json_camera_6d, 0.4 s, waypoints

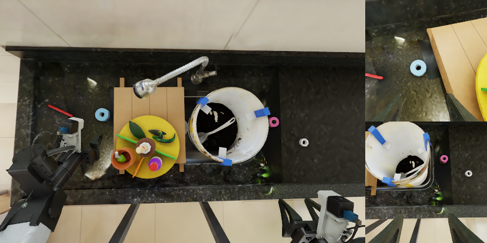R 283 206 434, -5 -50 87, 100 1 6, 68. L -294 40 552, 11 -61 78, 97 22 3, 65. Camera 692, 6 -8 -99
{"right": {"position": [0.283, 0.206, 0.434], "rotation": [0.038, -0.867, -0.497, 0.998, 0.007, 0.064], "gripper": 0.068}, "left": {"position": [-0.294, 0.040, 0.552], "rotation": [0.195, -0.756, -0.624, 0.974, 0.223, 0.034], "gripper": 0.065}}

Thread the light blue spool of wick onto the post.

{"right": {"position": [0.284, 0.206, 0.435], "rotation": [0.038, -0.867, -0.496, 0.998, 0.008, 0.064], "gripper": 0.068}, "left": {"position": [-0.323, 0.006, 0.619], "rotation": [0.253, -0.735, -0.629, 0.950, 0.313, 0.017], "gripper": 0.066}}
